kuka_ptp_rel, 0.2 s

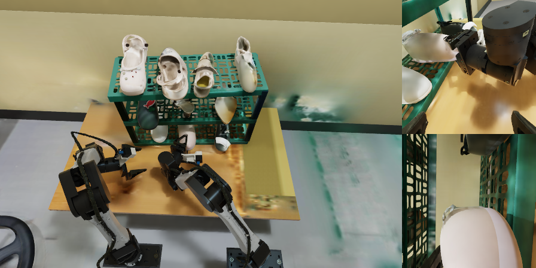R joints 48 143 82 52 67 94, 478 64 81, 94 -34 -6, -8 -5 -100, 59. L joints 29 110 68 -60 70 112, 345 241 127, 39 -85 -34, -92 -36 -16, 93. Camera -89 -14 998, 55 1 -83, 4 -100 2

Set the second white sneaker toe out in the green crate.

R: PTP_REL {A1 -0.02, A2 0.77, A3 -0.06, A4 -2.05, A5 -0.36, A6 0.12}
R: GRIP(88.0)
L: GRIP(93.1)
